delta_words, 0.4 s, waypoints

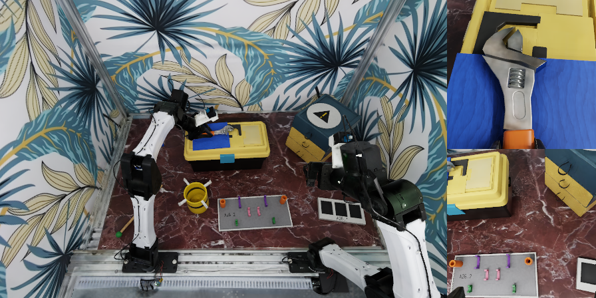R 268 604 333, -13 72 68, 99 14 4, 94. L -77 778 606, 70 70 12, 17 0 -99, 22. Camera 974, -2 83 56, 100 2 0

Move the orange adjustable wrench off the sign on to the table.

R right 0 tipaway 0 L left 6 up 28 near 10 tipnear 4 tipleft 1 close 22
